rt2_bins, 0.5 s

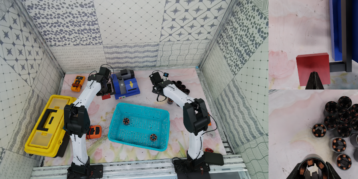R 469 -194 102, 49 -25 -84, -45 -89 0, 42. L 467 199 116, 30 5 -95, 13 -99 -1, 2. Camera -108 22 995, 56 -2 -83, -6 -100 -1

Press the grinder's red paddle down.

0 135 123 96 128 128 128 170 128 128 128 128 128 128 250
